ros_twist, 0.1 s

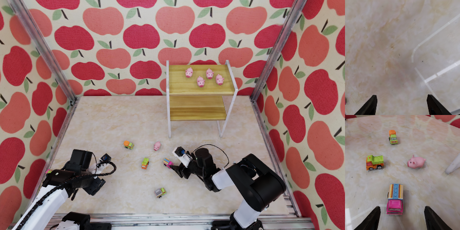R 283 -61 51, 48 74 -46, 84 -54 1, 62. L 191 284 92, 37 0 -93, -59 -77 -24, 69. Camera -110 -40 890, 63 -1 -78, -2 -100 0

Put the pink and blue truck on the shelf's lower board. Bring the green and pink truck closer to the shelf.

right_twist: {linear: {x: 0.000, y: 0.000, z: 0.000}, angular: {x: 0.00, y: 0.00, z: 0.00}}
right_gripper: {position: 0.064}
left_twist: {linear: {x: 0.014, y: 0.090, z: 0.000}, angular: {x: -0.08, y: -0.18, z: 0.68}}
left_gripper: {position: 0.070}
